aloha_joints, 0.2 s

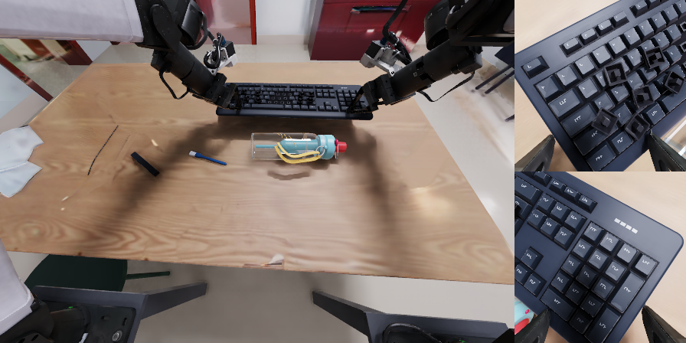R joints -3 125 102 -46 -23 -29, 504 -264 84, 34 38 -86, 54 -83 -15, 87. L joints -17 130 108 -42 18 12, 509 108 84, 33 -41 -85, -57 -81 16, 87. Camera 104 -13 388, 51 6 -86, 6 -100 -3
[-0.288, 2.263, 1.887, -0.730, 0.312, 0.214, 0.94, -0.046, 2.182, 1.774, -0.803, -0.394, -0.503, 0.94]

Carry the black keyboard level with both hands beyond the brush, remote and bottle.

[-0.327, 2.294, 1.859, -0.647, 0.441, 0.259, 0.94, -0.007, 2.213, 1.727, -0.726, -0.537, -0.545, 0.93]
